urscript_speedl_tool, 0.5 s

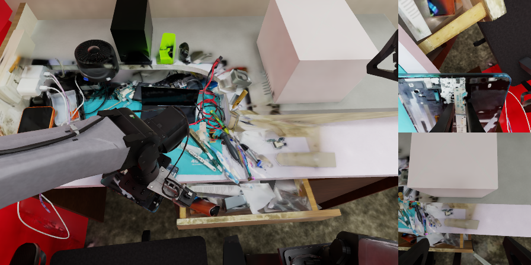R 334 241 265, -5 86 52, 100 0 10, 92. L -91 534 150, -1 100 -1, -48 -1 -88, 16. Camera 556, 4 87 48, 100 -5 0

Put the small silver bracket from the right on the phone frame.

speedl(in_tool([0.000, 0.000, 0.000, 0.00, 0.00, 0.00]), a=5) # right
rq_move(0) # right
speedl(in_tool([-0.012, 0.001, -0.071, -0.01, -0.02, 0.00]), a=5) # left
rq_move(156) # left
